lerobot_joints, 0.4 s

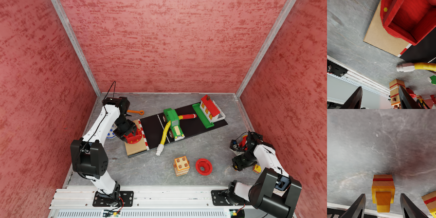R joints -26 71 38 -58 0 -44, 151 -381 41, -1 -1 -100, 30 -95 0, 51. L joints -8 97 89 -90 12 -58, 262 230 163, -16 -19 -97, 77 -64 0, 53. Camera -119 58 886, 63 -1 -78, -1 -100 1
{"right_j1.pos": -26.4, "right_j2.pos": 70.5, "right_j3.pos": 38.4, "right_j4.pos": -58.4, "right_j5.pos": 0.4, "right_j6.pos": -43.9, "right_grip.pos": 55, "left_j1.pos": -7.9, "left_j2.pos": 96.6, "left_j3.pos": 88.7, "left_j4.pos": -89.8, "left_j5.pos": 12.2, "left_j6.pos": -57.7, "left_grip.pos": 57}

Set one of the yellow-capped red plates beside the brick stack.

{"right_j1.pos": -26.3, "right_j2.pos": 72.6, "right_j3.pos": 36.3, "right_j4.pos": -54.2, "right_j5.pos": 0.1, "right_j6.pos": -43.2, "right_grip.pos": 55, "left_j1.pos": -7.9, "left_j2.pos": 96.6, "left_j3.pos": 88.7, "left_j4.pos": -89.8, "left_j5.pos": 12.2, "left_j6.pos": -57.7, "left_grip.pos": 56}
